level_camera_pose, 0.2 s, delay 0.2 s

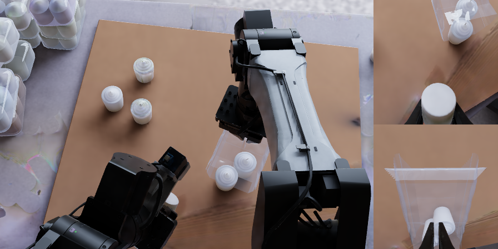R 103 722 328, 0 100 -1, 92 -1 -40, 8. L -41 725 201, 35 84 41, 79 -3 -61, 35. Camera 806, 0 90 44, 100 0 0
R526680332500600499592499460008 L490681300535584541579497439035

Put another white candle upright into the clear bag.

R526680332500600499592499460000 L486680308515596525589498455030
